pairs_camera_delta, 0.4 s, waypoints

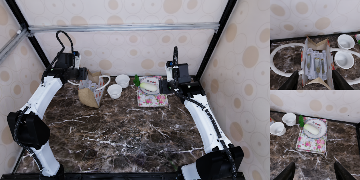R 165 -31 786, -12 -14 98, 98 -15 10, 71. L -313 -101 889, 8 -15 99, 100 7 -7, 60. Camera 882, 0 -65 -76

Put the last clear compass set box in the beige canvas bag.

R: position x=+0 y=+0 z=+0 grip=+1 | L: position x=+1 y=-2 z=+0 rotation rx=+0.2 ry=+0.5 rz=+0.2 grip=+1
